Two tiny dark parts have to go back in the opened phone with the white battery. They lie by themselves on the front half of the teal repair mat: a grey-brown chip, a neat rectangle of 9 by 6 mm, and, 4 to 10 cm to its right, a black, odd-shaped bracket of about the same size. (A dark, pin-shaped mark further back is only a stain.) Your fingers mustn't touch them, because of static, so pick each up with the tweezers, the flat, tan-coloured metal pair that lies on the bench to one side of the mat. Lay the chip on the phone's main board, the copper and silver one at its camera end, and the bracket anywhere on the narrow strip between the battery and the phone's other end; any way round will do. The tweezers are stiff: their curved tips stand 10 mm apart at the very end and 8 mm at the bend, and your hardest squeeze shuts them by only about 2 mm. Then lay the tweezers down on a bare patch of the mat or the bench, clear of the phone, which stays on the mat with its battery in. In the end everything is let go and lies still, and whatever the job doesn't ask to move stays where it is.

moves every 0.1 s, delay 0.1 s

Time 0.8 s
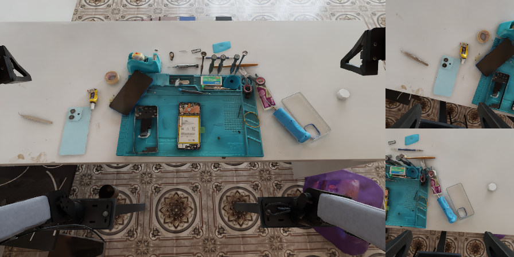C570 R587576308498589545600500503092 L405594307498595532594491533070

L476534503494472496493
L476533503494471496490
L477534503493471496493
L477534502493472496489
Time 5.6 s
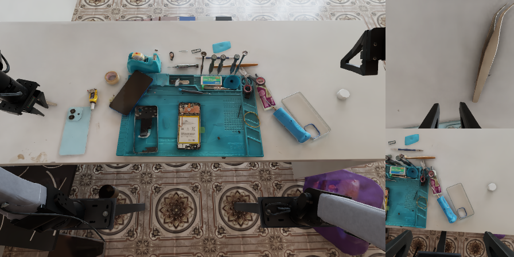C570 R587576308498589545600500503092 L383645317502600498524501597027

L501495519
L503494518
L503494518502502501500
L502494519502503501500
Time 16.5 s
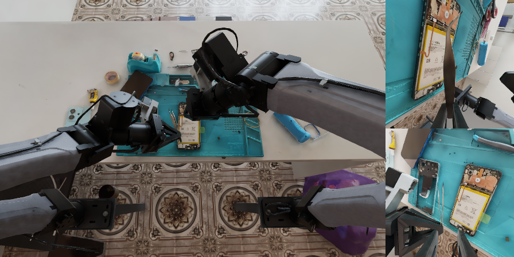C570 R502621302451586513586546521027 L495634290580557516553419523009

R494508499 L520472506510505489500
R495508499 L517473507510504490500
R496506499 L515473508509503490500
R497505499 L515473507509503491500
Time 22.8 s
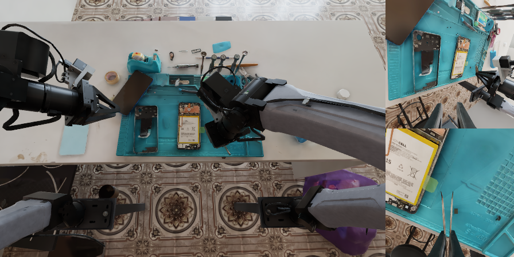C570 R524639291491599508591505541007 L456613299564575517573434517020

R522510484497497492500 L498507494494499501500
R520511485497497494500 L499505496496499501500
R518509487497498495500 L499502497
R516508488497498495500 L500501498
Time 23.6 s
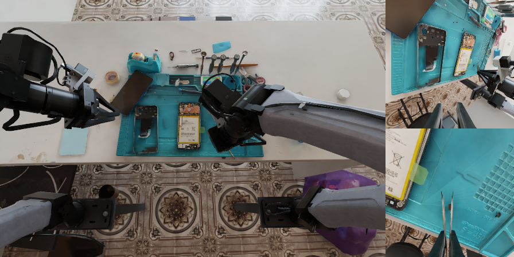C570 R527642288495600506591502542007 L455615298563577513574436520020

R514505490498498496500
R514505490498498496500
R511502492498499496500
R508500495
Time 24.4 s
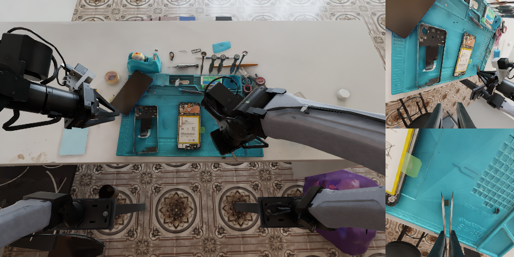C570 R529643287497600506590500543007 L455615298563577513574436521020

R502501498
hold
hold
hold
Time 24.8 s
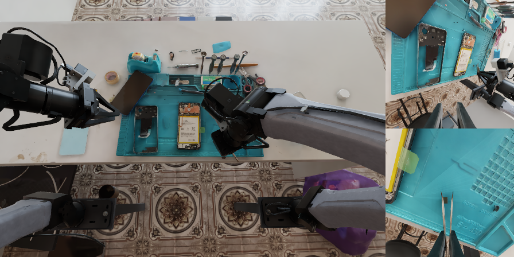C570 R530643286498600504590500543007 L455615298563577513574436521020

hold
R499503499
R499506498
R498508497
R496507499
R494504502
R493502504502501503500
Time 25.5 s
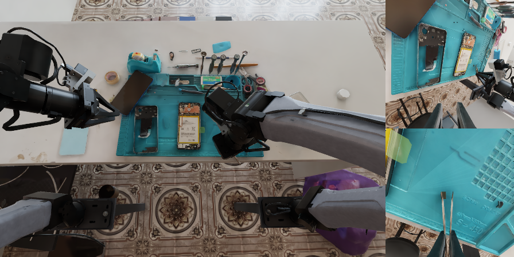C570 R531645284500600503590499544007 L455615298563577513574436521020

R493502505502501503500
R493502504502501502500
R493501505502501502500
R494501504
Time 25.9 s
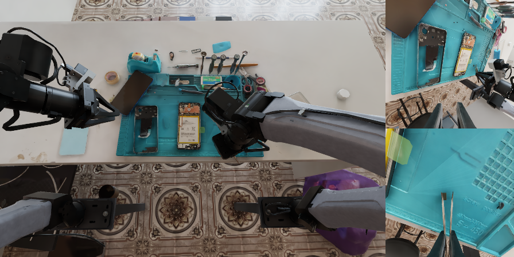C570 R531645284500600503590499544007 L455615298563577513574436521020

R496501503
R497502502
R498502501
hold
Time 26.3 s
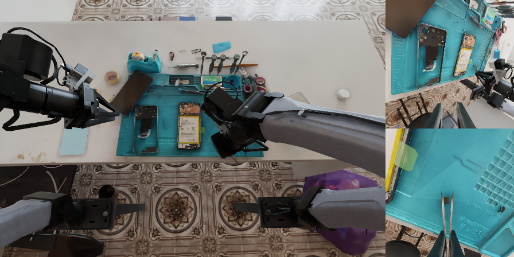C570 R530645285498600505590500543007 L455615298563577513574436521020

hold
hold
hold
hold
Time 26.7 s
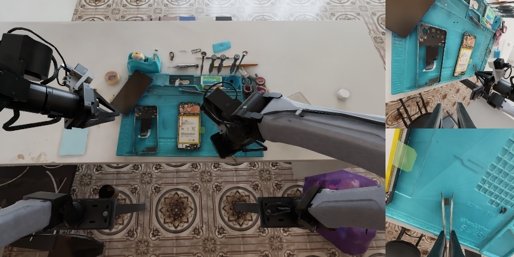C570 R530646285498600504590500543007 L455615298563577513574436521020

hold
R499501501
R499503501
R499504501
R499505501
R499504501
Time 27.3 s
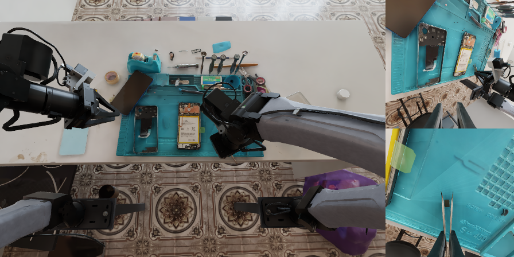C570 R529646285499600504590499543007 L455615298563577513574436521020

R500504500
R501503499
R502502498
R502502498
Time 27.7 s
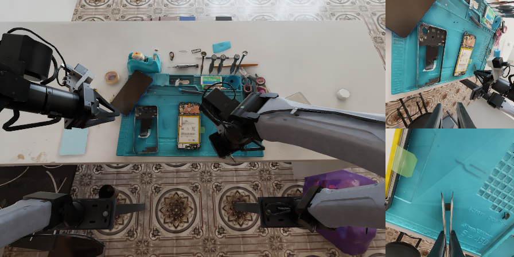C570 R529647286498600505590500543007 L455615298563577513574436521020

R502502498
R502502498
R502502498
R502501498
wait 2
R501502499
R501503499
R501503499
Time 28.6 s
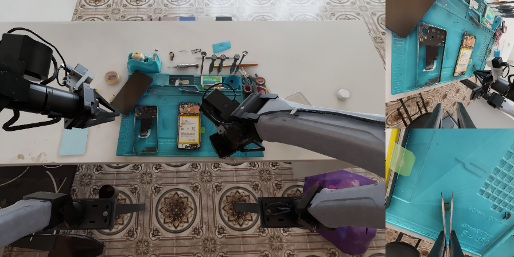C570 R529647286498600505590500543007 L455615298563577513574436521020

R501502499
hold
hold
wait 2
R501501499500500500490
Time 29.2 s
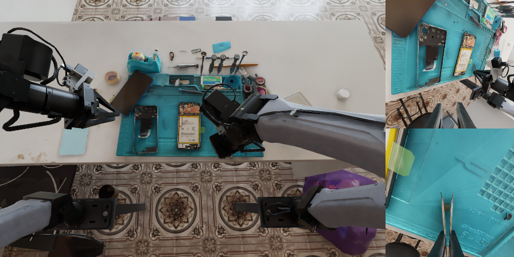C570 R529648286498600505590500543007 L455615298563577513574436521020

hold
R501501499499500500495
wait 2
R501496499
R500492499
R500485499
R500479499
R499468501
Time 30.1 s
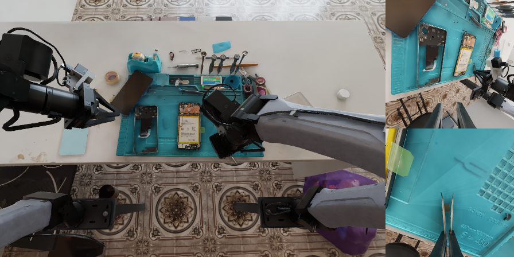C570 R529648285499600505590499543005 L455615298563577513574436521020

R496458505
R485458519501496502496
R478465529500493502496
R480477527499492501496
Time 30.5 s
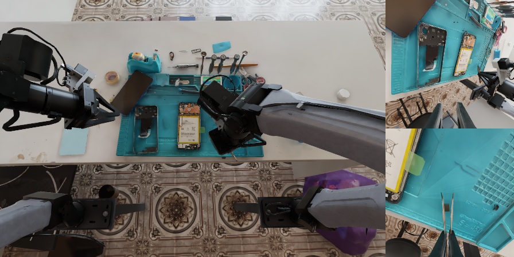C570 R527640288499600504590499544005 L455615298563577513574436521020

R482489528496491498496
R482493528495490498496
R481491529496491499496
R479491530497491500496
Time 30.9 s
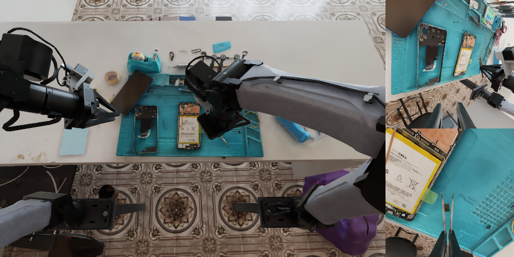C570 R522639296501600502587498550005 L455615298563577513574436521020

R482491527496490500496
R482492526496491500496
R488492519496493500496
R492495513497494500496
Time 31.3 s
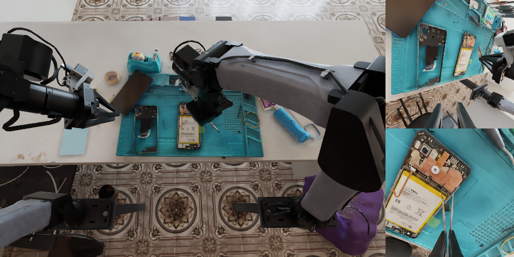C570 R514639307502600501582498557005 L455615298563577513574436521020

R494498510497495500496
R494500510497495500496
R494500510497496500496
R495497509498497501496
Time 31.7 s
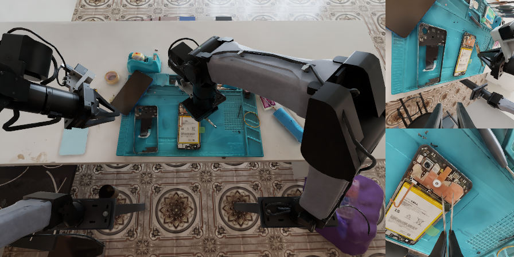C570 R512641310504600499580498560005 L455615298563577513574436521020

R496497506
R497498505
R497500505
R497500506
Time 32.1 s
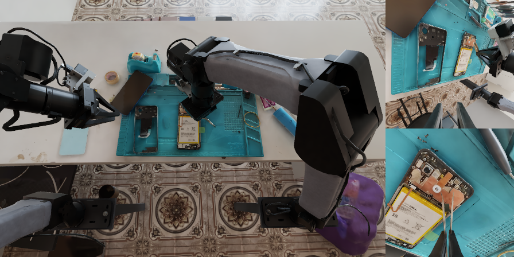C570 R512642310504600499579498562005 L455615298563577513574436521020

R497501506
R497500506
R496499506
R496499506
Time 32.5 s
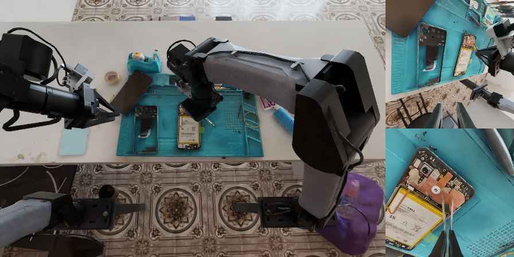C570 R512643310505600498579497562005 L455615298563577513574436521020

R497499505
R497499505
R497499505
R497498505
R496498504
R496496504
R496496503
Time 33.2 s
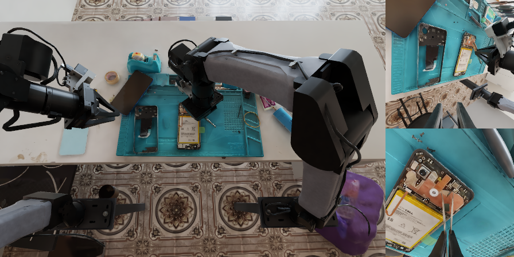C570 R512644311504600497578499562005 L455615298563577513574436521020

R497496502
R499498501
hold
hold
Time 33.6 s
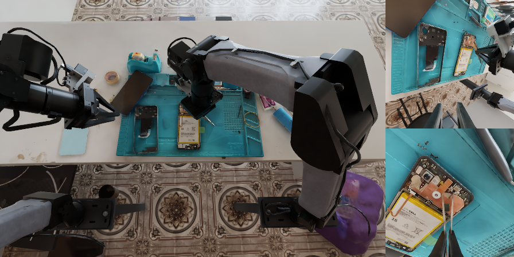C570 R511643312503600498578500562005 L455615298563577513574436521020

hold
R501501500
R502503500
R502504500
R502505500
R503505499500500499507
R503506498
R504506498
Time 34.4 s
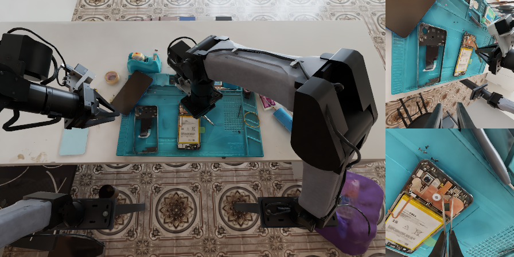C570 R511643312502600498578500562005 L455615298563577513574436521020

R504506497
R504506497
R504506497
R504506497499500499508
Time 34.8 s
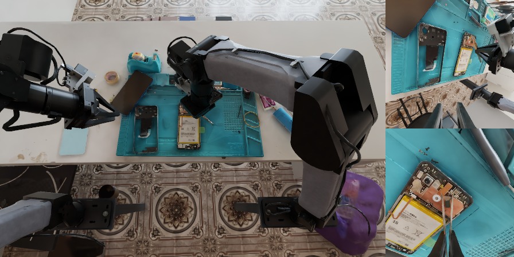C570 R510643313501600499578500562006 L455615298563577513574436521020

R504505497
R503503498
hold
hold
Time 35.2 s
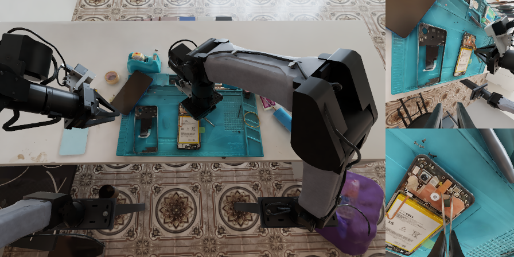C570 R511645312502600498578500562007 L455615298563577513574436521020

hold
R500498499
R500496499
R500493499
R500490499
R500483499
R500477499
R510471493499503500500
R519467486500505500500
R531472478500508500500
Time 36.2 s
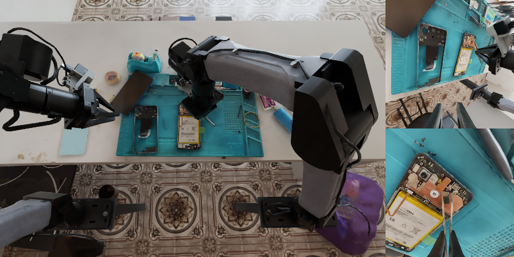C570 R512643311503600497578499562007 L455615298563577513574436521020

R538477471500510500500
R537484472500511500500
R533490476501512501500
R531492479503512502500
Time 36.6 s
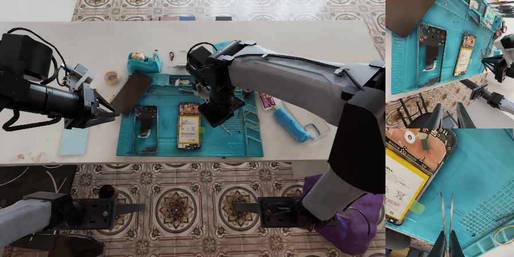C570 R525640302505600494583499556007 L455615298563577513574436521020

R528492481504512503500
R528491482504512503500
R525492484504511503500
R523493485504511503500
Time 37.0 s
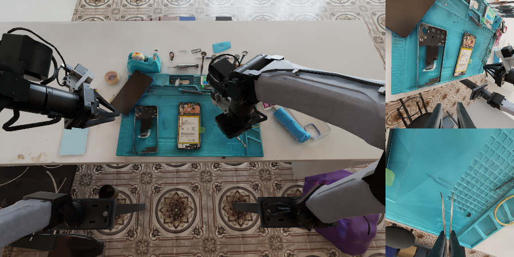C570 R536640294506600493588499548007 L455615298563577513574436521020

R517493489504509503500
R512495492504508503500
R509497494503507503500
R508499494503506502500
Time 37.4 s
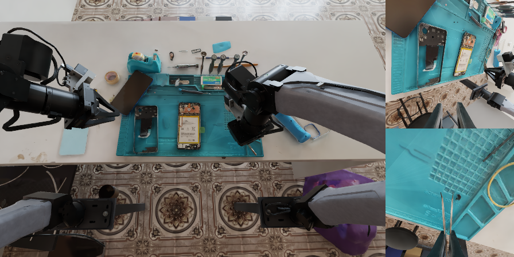C570 R543641289505600493591498542007 L455615298563577513574436521020

R507498495503505502500
R505497497503505503500
R502494500504504503500
R500496501503504503500
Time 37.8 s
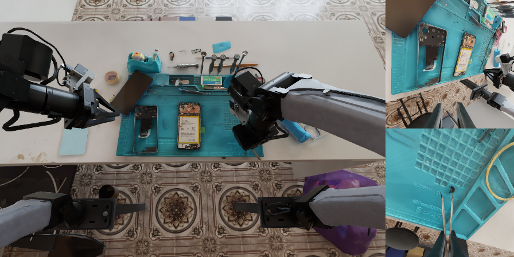C570 R546643287505600492592498540007 L455615298563577513574436521020

R498498501503503503500
R499500500503503502500
R499500500503503502500
R498499501503503502500
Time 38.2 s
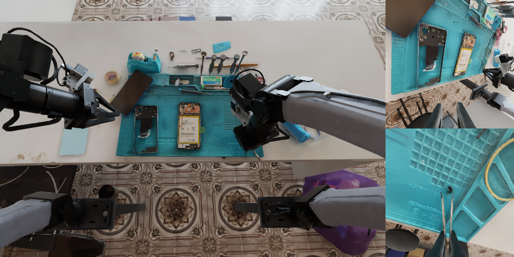C570 R547644287505600493592498539007 L455615298563577513574436521020

R497496502503503502500
R497495502503502502500
R498495502502502502500
R498495501502502502500
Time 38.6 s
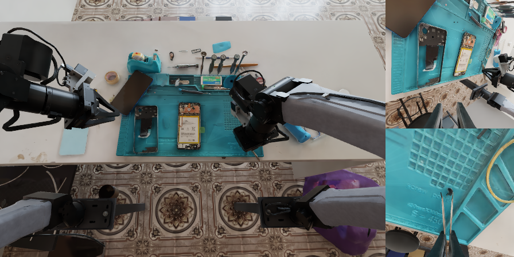C570 R546645287504600493592499538007 L455615298563577513574436521020

R498495501502502502500
R498495501502502502500
R498495500
R499497500
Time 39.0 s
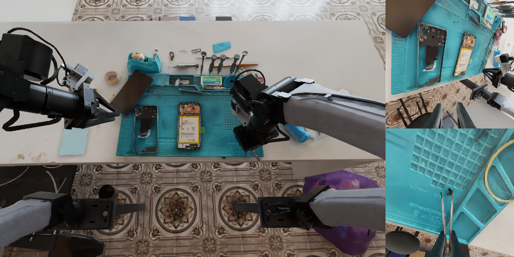C570 R546644287503600495593499537007 L455615298563577513574436521020

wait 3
R501502502499500499500
R501504504
R502506506498500498500
R501506506
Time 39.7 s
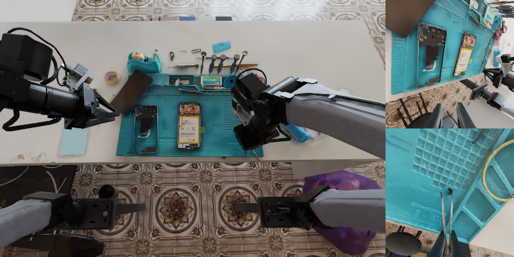C570 R546644287502600495593500536007 L455615297563577513574436521020

R500505505
R499503506
R498502506
R498502506
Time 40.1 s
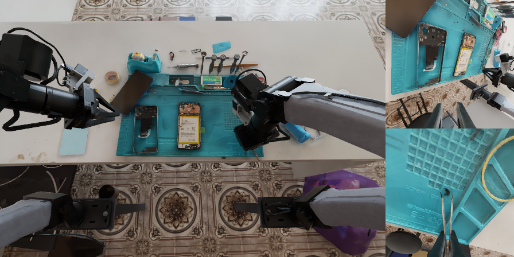C570 R547645287503600494594499535007 L455615297563577513574436521020

R498502506
R498500506
R498499506
R499498504
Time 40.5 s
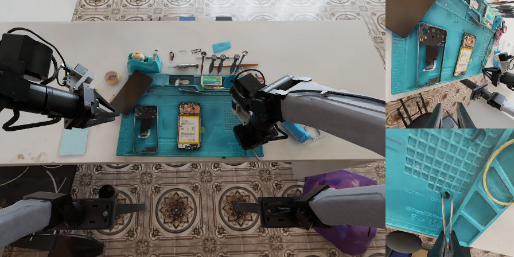C570 R546645288504600493594499535007 L455615297563577513574436521020

hold
hold
hold
R500502500
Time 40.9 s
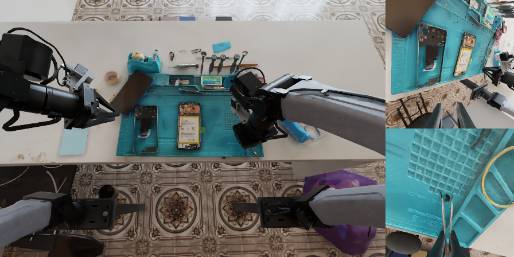C570 R546645289503600494593499536007 L455615298563577513574436521020

R500504500
R500506500
R500507500
R501506499
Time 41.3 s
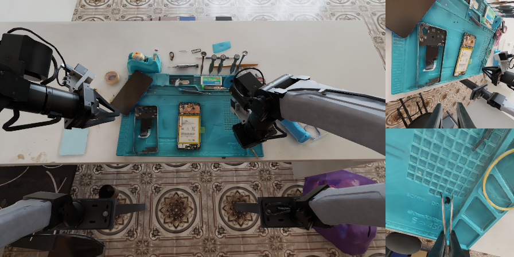C570 R546646289503600494593499536007 L455615298563577513574436521020

R502505498
R502504496
R503504496
R503504495
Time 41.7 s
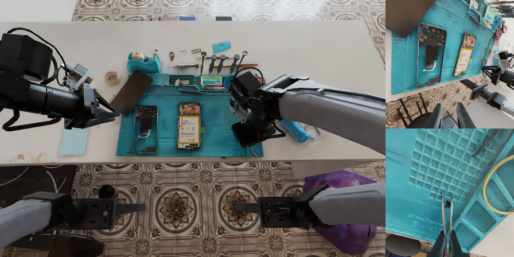C570 R545646290503600495593500536007 L455615297563577513574436521020

R503504495
R503504495
R503503495
R503503496
R502502496
R502502496
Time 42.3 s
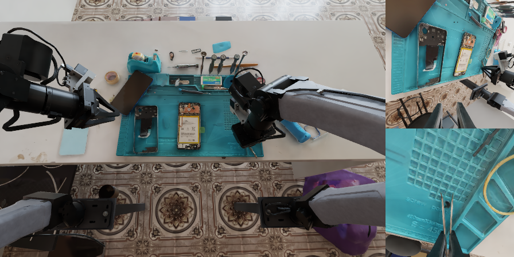C570 R545647290503600494593500536007 L455615297563577513574436521020

R502501497
R502501497
R502500497
R502500497
R502500497
R502500497
R502500497
R502500498
R501500498
R501500498
R501500498
R501500498
R501500498
R501500498
R501500499
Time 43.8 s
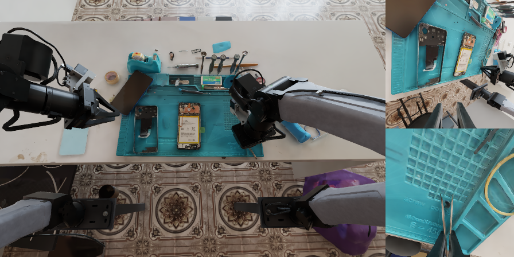C570 R546647289503600494593499536007 L455615297563577513574436521020

R502500499
hold
hold
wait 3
R500499500500500500490
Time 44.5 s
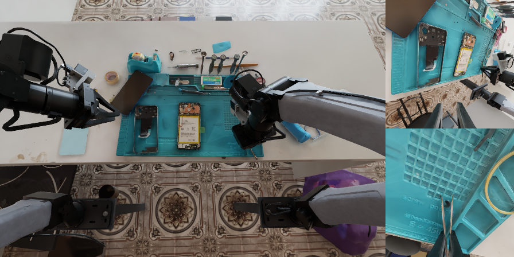C570 R546647289503600494593499536007 L455615297563577513574436521020

hold
R500499500500500501495
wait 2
R499496500
R499492500
R499485500
R499478501
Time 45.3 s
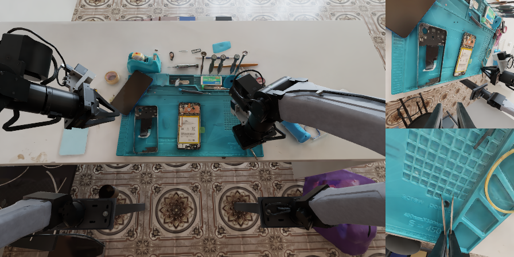C570 R546647288504600493593499536005 L455615297563577513574436521020

R496468504
R490460510504500502496
R479462514506493504496
R472470512506485504496
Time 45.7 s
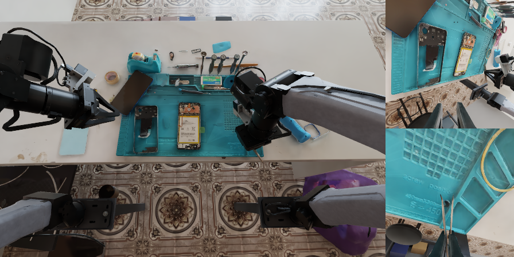C570 R547641286506599488593499537005 L455615297563577513574436521020

R465481508505479503496
R461488507504475503496
R458493510504474503496
R457495511504474503496
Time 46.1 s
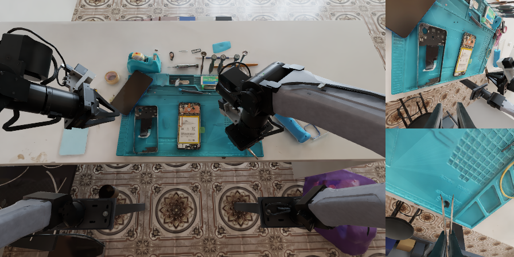C570 R540636285508599489586499551005 L455615297563577513574436521020

R456495511504474503496
R454494511504473504496
R454495510504473504496
R454495509503473504496
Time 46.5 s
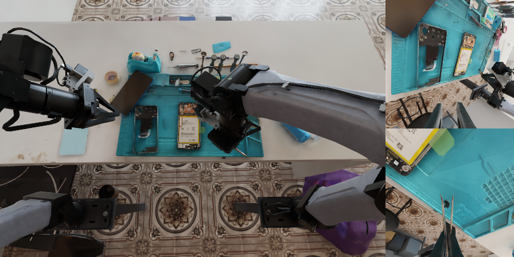C570 R528637285511599490567500574005 L455615297563577513574436521020

R454495509503472504496
R454496509503472504496
R465495508503480504496
R468497507503480504496
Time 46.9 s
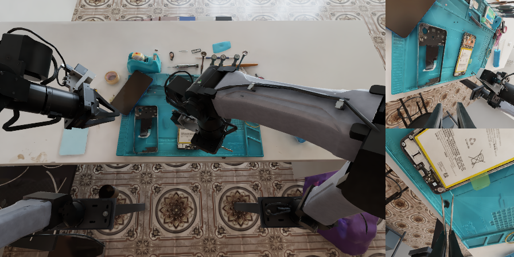C570 R517637285513599492546501589005 L455615297563577513574436521020

R470498507503481504496
R469498508503482504496
R471502507503485504496
R475503508503489504496
